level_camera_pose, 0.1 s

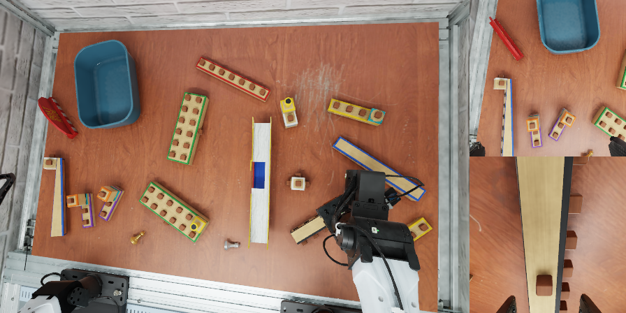R 127 635 -82, -1 100 -1, 53 0 -85, 50. L -519 386 1, -4 86 50, 100 0 7, 93. Camera 696, -16 98 10, 99 17 0
R532659230499600499553500415050 L370597250496586550600500507093

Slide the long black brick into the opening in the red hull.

R532661230499600500554501416050
